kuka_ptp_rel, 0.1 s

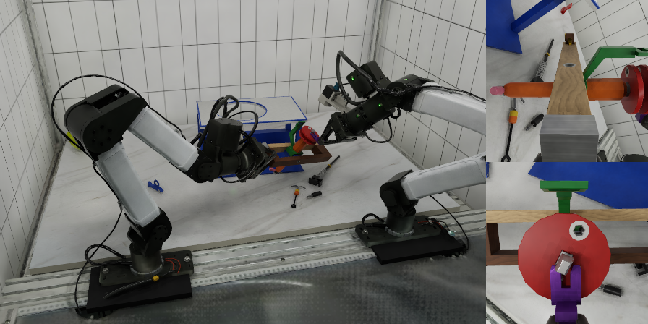R joints 33 37 42 -50 -10 14, 168 -161 189, 49 53 -69, 48 -83 -30, 11. L joints -63 71 21 34 -5 -61, 178 -21 153, 50 -82 -28, -30 -47 83, 24. Camera -759 259 685, 85 -19 -49, -22 -98 0

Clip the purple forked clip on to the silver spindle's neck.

R: PTP_REL {A1 0.33, A2 -0.08, A3 0.08, A4 0.04, A5 0.25, A6 0.16}
R: GRIP(0.0)
L: PTP_REL {A1 0.09, A2 0.12, A3 -0.14, A4 0.03, A5 0.40, A6 0.18}
L: GRIP(0.0)
